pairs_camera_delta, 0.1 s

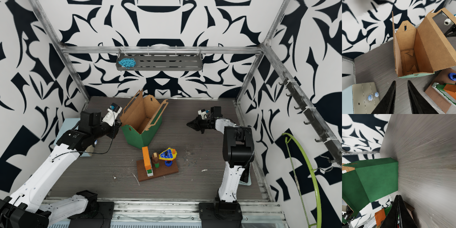R 108 64 984, -82 5 57, 44 69 57, 0. L -258 43 782, 28 -19 94, 87 47 -16, 27. Camera 914, 1 -62 -78

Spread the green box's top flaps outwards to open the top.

R: position x=+0 y=+0 z=+0 rotation rx=-0.1 ry=+0.0 rz=+0.0 | L: position x=-7 y=-11 z=+6 rotation rx=+1.9 ry=-0.7 rz=-3.3 grip=+1
